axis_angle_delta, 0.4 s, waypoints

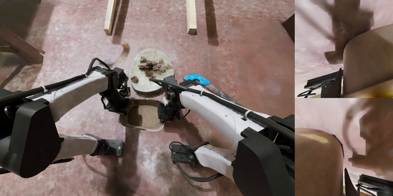R 149 -70 46, -31 27 -91, -10 -96 -25, 5. L 165 126 51, -36 -19 -91, -10 -96 24, 7. Camera 72 -16 599, 32 5 -95, 7 -100 -3

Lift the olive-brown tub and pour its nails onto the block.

right position: -0.2 0.2 0.0; rotation: 0.49 0.74 -0.47 1.6; gripper: 0.0
left position: -0.1 0.3 0.0; rotation: 0.80 0.46 -0.38 0.9; gripper: 0.0
